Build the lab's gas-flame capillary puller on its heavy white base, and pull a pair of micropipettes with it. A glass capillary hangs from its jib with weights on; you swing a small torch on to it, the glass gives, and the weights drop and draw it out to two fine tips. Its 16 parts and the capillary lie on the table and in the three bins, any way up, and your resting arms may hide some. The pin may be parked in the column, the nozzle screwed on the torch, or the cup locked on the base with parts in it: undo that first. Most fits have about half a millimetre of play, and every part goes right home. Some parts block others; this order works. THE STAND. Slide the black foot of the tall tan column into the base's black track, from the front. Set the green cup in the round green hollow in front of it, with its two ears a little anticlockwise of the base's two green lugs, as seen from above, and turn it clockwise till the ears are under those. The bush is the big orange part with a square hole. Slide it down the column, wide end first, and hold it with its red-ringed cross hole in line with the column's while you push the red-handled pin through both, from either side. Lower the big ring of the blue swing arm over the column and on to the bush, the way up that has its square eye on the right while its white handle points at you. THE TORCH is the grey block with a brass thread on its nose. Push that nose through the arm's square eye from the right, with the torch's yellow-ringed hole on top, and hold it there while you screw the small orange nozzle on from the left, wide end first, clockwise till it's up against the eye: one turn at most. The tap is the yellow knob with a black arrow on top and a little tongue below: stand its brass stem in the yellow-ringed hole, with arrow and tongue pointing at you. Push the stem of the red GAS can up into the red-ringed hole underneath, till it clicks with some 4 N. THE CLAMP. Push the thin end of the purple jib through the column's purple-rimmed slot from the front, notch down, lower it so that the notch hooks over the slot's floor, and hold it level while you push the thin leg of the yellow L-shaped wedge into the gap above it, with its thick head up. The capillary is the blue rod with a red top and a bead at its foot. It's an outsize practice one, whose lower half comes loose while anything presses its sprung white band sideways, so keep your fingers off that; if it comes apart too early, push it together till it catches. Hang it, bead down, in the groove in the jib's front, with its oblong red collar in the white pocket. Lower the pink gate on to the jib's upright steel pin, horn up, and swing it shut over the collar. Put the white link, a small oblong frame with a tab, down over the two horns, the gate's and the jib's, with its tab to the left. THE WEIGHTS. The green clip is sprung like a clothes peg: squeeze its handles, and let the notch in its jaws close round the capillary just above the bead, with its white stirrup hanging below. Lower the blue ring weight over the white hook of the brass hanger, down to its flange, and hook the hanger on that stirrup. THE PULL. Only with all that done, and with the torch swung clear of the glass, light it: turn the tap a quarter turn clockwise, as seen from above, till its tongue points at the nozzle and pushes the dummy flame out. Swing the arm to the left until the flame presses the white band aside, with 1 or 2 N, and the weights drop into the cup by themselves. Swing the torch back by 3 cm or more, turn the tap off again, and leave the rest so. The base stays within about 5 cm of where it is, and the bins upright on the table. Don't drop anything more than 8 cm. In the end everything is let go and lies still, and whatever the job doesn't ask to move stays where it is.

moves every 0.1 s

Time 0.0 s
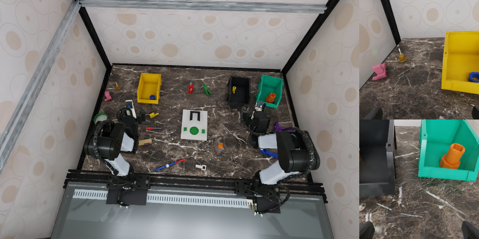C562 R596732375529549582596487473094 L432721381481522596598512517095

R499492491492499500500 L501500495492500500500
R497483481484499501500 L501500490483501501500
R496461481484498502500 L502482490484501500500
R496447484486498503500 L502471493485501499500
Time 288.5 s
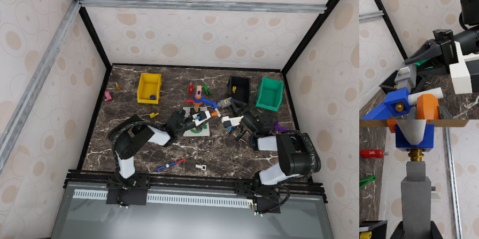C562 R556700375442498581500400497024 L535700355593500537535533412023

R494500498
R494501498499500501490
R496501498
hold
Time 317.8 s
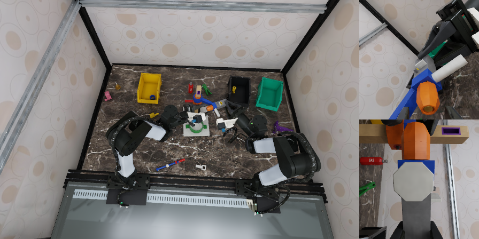C562 R549700373442497582499400496024 L528701364593500538529562427039

L504496497467503486500
L505496498484502493500
L507496499493502496500
L509495501497502498500
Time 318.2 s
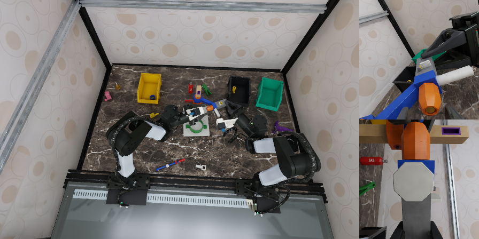C562 R549700373442497582499400496024 L528700364593500538534542416039

L510496502
L510499501
L509504500
L507506500
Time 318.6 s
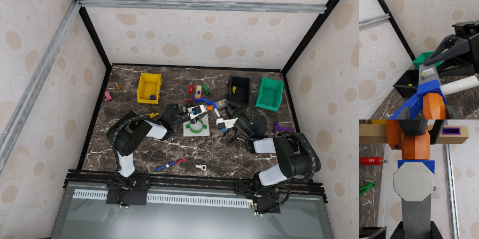C562 R549700373442497582499400496024 L530699364593498537534541416039

L506506500
L505504500
L505503500
L505504500
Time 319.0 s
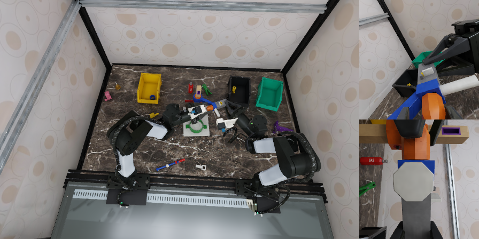C562 R549700373442497582499400496024 L530699364593499537534541415039

L504503499
L502503499
hold
hold
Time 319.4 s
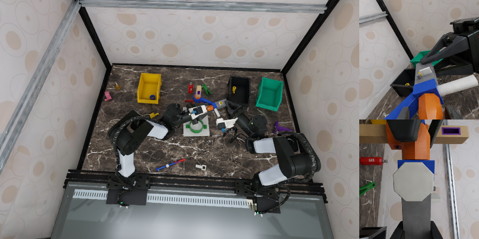C562 R549700373442497582499400496024 L531700364593500536533541415039

hold
L500500500501500500495
L500500500501500500495
L500499500501500500492
L500499500501500500492
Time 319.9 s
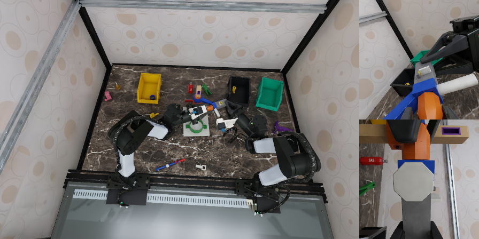C562 R549700373442497582499400496024 L531700364593500536533541415031

L500498500501500500492
L500498500500500499492
L500498500500500499492
L500498501500500499492
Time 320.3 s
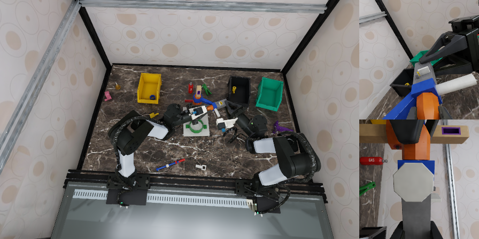C562 R549700373442497582499400496024 L531700364593500536533542415023

L499498501500500499495
L500498501500500499495
L500498501500500499506
L500498500
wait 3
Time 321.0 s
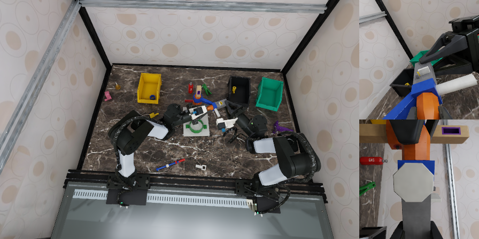C562 R549700373442497582499400496024 L531700364593500536533541415023

hold
L500499500509500503500
L500499500518500506500
L500499500525499509500
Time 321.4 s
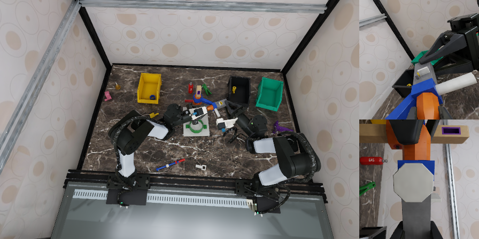C562 R550700373442497582499400496024 L531700364593500536532548418023

L500498500529499511500
L500499499530499512500
L499499500531499513500
L500499500532499513500
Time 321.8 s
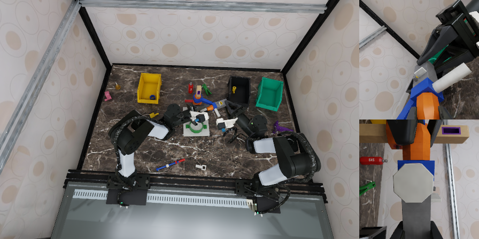C562 R550700373442497582499400496024 L531701364593499536525571435023

L499499500532499513500
L500499500532499513500
L500499500532499513500
L500499500532499513500
